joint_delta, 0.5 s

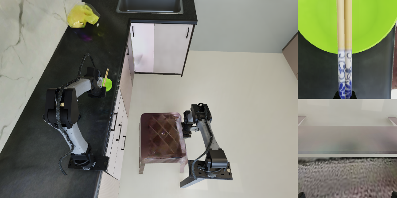R joints 4 197 116 -10 -1 88, 364 -282 -421, -2 1 -100, -99 -10 2, 93. L joints 2 105 67 -33 0 2, 398 323 52, 32 1 -95, 1 -100 -1, 10. Camera -158 -16 907, 54 4 -84, 6 -100 -1

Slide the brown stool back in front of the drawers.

R502498498506506505501 L500501505494501501515
